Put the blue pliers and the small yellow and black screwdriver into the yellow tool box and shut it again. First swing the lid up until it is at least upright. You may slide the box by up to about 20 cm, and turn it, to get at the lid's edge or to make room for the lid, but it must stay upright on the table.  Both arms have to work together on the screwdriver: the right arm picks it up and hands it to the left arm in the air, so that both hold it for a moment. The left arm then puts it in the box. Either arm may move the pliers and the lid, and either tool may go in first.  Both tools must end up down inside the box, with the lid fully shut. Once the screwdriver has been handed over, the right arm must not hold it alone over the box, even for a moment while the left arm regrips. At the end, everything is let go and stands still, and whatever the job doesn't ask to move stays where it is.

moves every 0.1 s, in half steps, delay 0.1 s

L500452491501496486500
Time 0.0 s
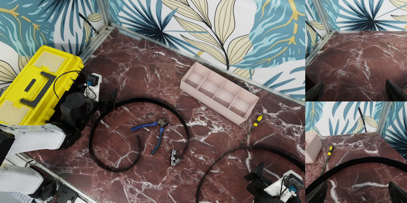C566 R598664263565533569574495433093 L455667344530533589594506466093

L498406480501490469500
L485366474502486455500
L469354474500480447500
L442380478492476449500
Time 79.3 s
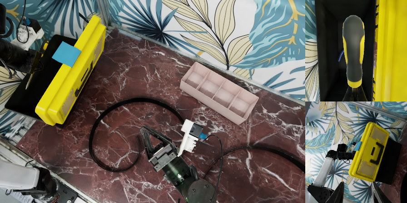C566 R495621287437481576513593534041 L411634341508595530596501471004

R500504500 L481574504482506505497
L484574500482508505497
L481588499480506505497
L485574497481506504497
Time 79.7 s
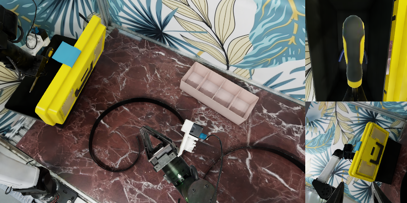C566 R495621287437482576513593533041 L408645343505597522596501471004

L487576493483506503497
L489576492486508503497
L487590489483508503497
L490574490485506502497
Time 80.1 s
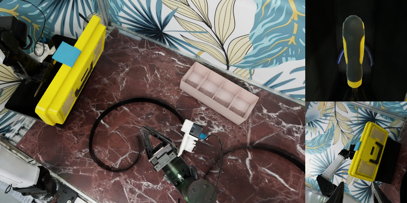C566 R495621287437482576513594532041 L406657343503599515596501471004

L491576489487506501497
L496578489491506500497
L496592484489508501497
L496600484488506500497
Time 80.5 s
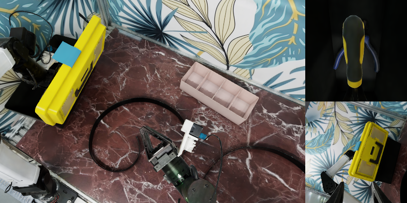C566 R495621287437482576513594532041 L405669342503599511596501471004

L497598486491506500497
L499582489495506498497
L499568489497506499497
L501556490497506499497
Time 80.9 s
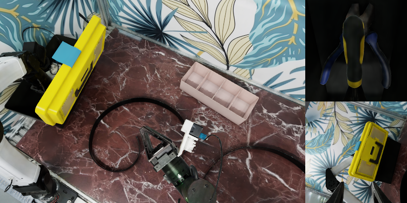C566 R495621287437482576513594532041 L404682341502600508596500471004

L502554487497506499497
L501540486495506498497
L503528485494506497497
L503516485494506497529
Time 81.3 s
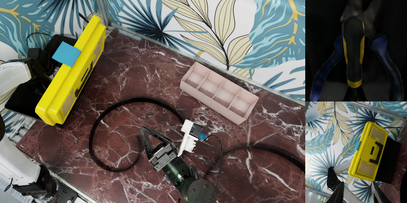C566 R495621287437482576513594532041 L404687341502600510596501471004

L503516485492506498529
L505516484492506498521
L507516476489506497500
L507516476489508497500
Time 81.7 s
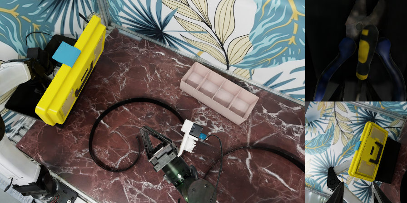C566 R495621287437482576513594532041 L404687342501599512596502471031

L507516476489508497500
L505486476489506497500
L505456476489506497500
L503430477489506497500
L504408479491506496500
L504398475491506496500
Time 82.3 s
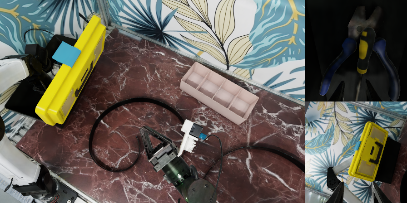C566 R495621287437482576513594532041 L403680344501599511596502471031

L505402468489506497500
L506430462486506496500
L506444458486506496500
L506452458486508496500
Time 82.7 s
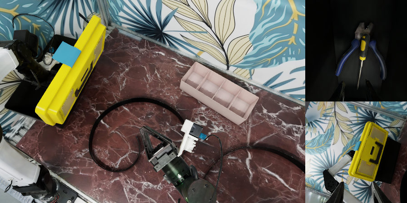C566 R495621287437482576513594532041 L403669344501599512596503471031

L506448465488508495500
L504448470491506496500
L504454470493506495500
L507464468491506496500
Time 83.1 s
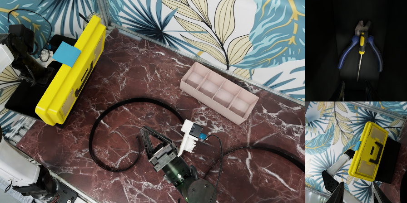C566 R495621287437482576513594532041 L403663344501599510596503471031

L507466468491506496500
L508464473493506495500
L508466473494506497500
L508470473493506495500
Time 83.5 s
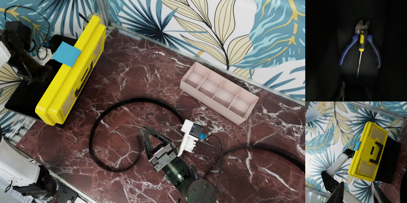C566 R495621287437482576513594532041 L403660344501600510596502471031

L508472473493506495500
L509476475494506497500
L507480476495506496500
L508484473494506497500
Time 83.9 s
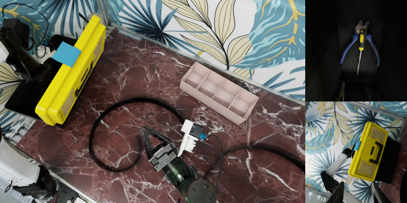C566 R495621287437482576513594532041 L403659343501600509596502471031

L509484475495506496500
L507484476494506497500
L507484476495506496500
L507484476495506496500
L507484476495506496500
L507484476495506496500
L507484476495506496500
L506486478495506496500
L507492484495504496500
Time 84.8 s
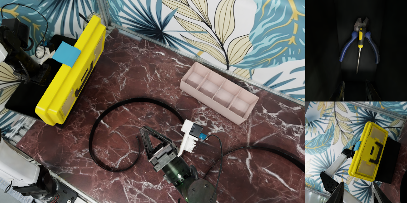C566 R495621287437482576513594532041 L403657341501600508595501469031

L507498492
L505500497
hold
hold
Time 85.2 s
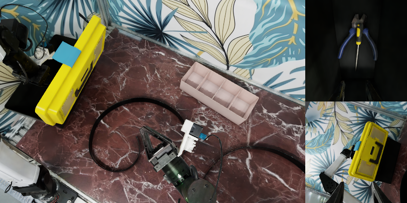C566 R495621287437482576513594532041 L403657340502600507595500469031

hold
L504500503
hold
hold
hold
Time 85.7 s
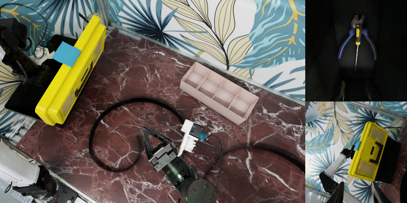C566 R495621287437482576513594532041 L403656340503600507595500468031

hold
hold
L505456502504502503495
L513408502510502506495
L527370494521502509491
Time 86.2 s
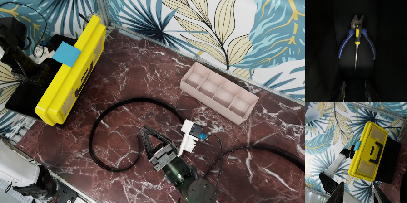C566 R495621287437482576513594532041 L404651342502599510595501468027

L539362476527502512493
L550364449531502515490
L552364441537500516493
L553372438545498514491
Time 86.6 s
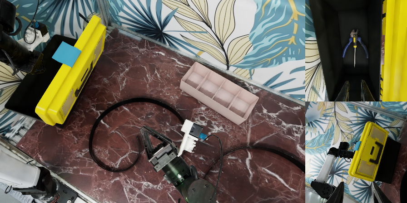C566 R495621287437482576513594532041 L413628338500596528592511463015

L553382438548496512494
L561398441549496509494
L569414443548496508500
L572450464536496507495
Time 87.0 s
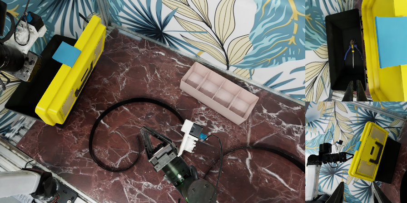C566 R495621287437482576513594532041 L426609326500585552589524461002

L569482484525494509500
L562502504519490510500
L562520513517490514500
L565528521515490515500
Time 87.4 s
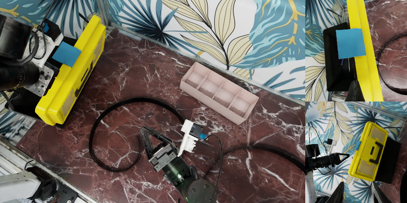C566 R495621287437482576513594532041 L440607320501581559585531457000

L567536525514490517500
L551526526514488513500
L543538528516486516500
L540548530520482519500
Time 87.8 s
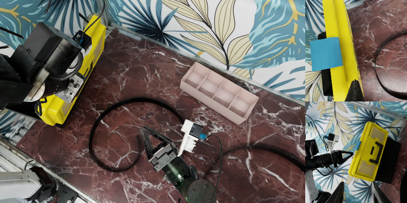C566 R495621287437482576513594532041 L450613321495580560581538456000

L545562532520482523500
L538548531519484517500
L510550538521480513500
L482554542523478512500
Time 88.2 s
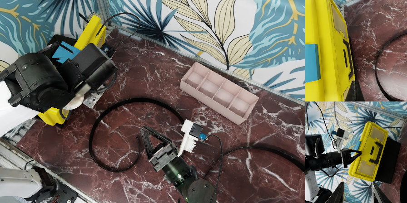C566 R495621287437482576513594532041 L456623323485577561577548459000

L472566543524476514500
L478542538523480508500
L467492539523484501500
L454454540521488497500
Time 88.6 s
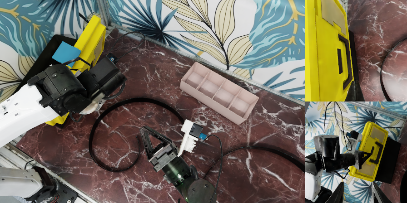C566 R495621287437482576513594532041 L453632326476574562576554465000

L431442541514490497500
L420436538509494495500
L444448527507498496500
L438460525503498496500
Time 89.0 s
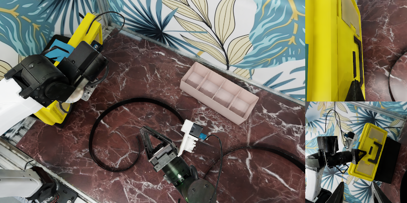C566 R495621287437482576513594532041 L442626331475574562580552471000

L434470525498498497500
L417476533496494493500
L408480533493494492500
L410494532492496493500
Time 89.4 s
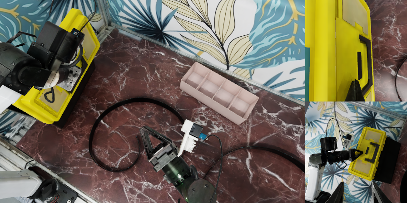C566 R495621287437482576513594532041 L431623335478579558584545471000

L415506529490498494500
L422520528487500493500
L428528527487500493500
L434538530486500492500
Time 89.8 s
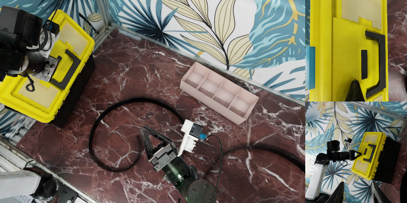C566 R495621287437482576513594532041 L417624338481584551588538472000

L441550533486502492500
L445560533485502490500
L451566532485502490500
L458576528484502488500
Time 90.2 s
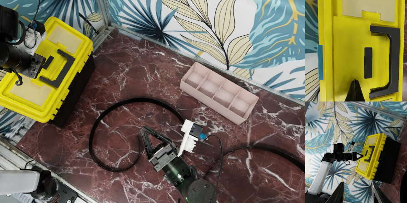C566 R495621287437482576513594532041 L407630342485589544591530471000

L465582527484502488500
L473574522487502489500
L483566519489502492500
L493558516492502493500
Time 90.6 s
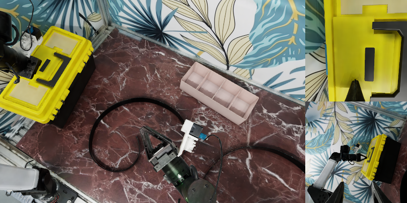C566 R495621287437482576513594532041 L401639344489592537592523470000

L496556514494502494500
L497550511
L499544510
L499540507
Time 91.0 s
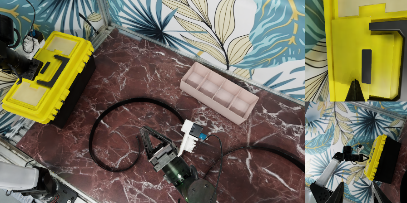C566 R495621287437482576513594532041 L400643345491593536593521469000

L499542503
L510500485495500498528
L520460470495502498528
L528428448505508493540
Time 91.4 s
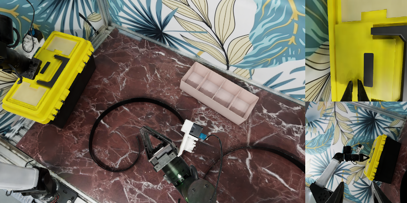C566 R495621287437482576513594532041 L400642345491592537592522469027

L532400434519514489524
L528400432528518489537
L526408440530520488525
L516442459520516491513
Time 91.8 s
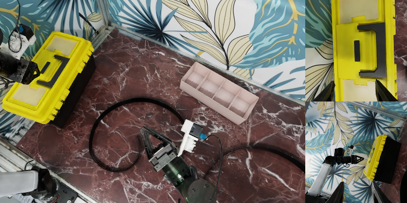C566 R495621287437482576513594532041 L405624334499586550591521465073

L514468476514514492500
L512484489508510493500
L509488495507508496500
L503492498505504497500
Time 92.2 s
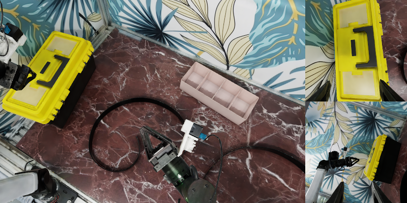C566 R495621287437482576513594532041 L406621331504585553590520461074

L503494501
L501494502
L500494504
L500494504
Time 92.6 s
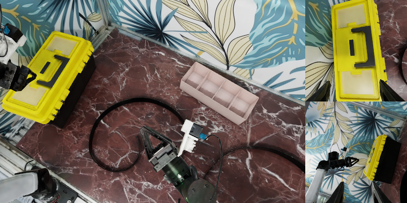C566 R495621287437482576513594532041 L406621331505585552590519460074

L500494504
L499494503
L499494503
L500494504
L499494503
L499494503
L499494503
L500494504
L500494504
L500496504
L498496505
L498496505
L498496505
L498496505
L498496505
L500496504
L500498504
L500500504
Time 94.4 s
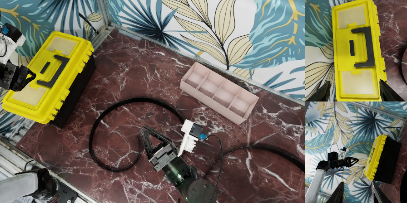C566 R495621287437482576513594532041 L406620330505584554590520460074

L500502504
L500504504
L500504504
L499504503
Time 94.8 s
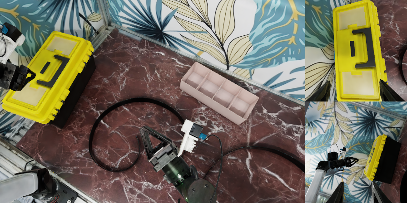C566 R495621287437482576513594532041 L406620331505584554590520461074

done
